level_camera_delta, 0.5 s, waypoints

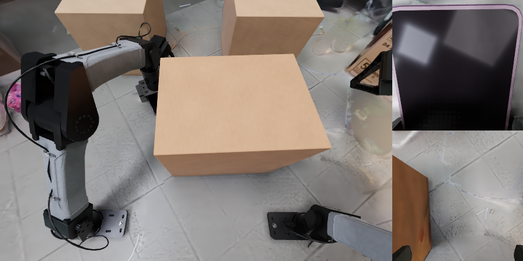R 361 246 212, 0 89 46, 100 1 -2, 92. L -155 540 399, -8 99 14, 91 1 42, 88. Camera 554, 0 91 41, 100 0 0

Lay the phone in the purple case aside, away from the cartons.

R500500500 L500500500499500499482
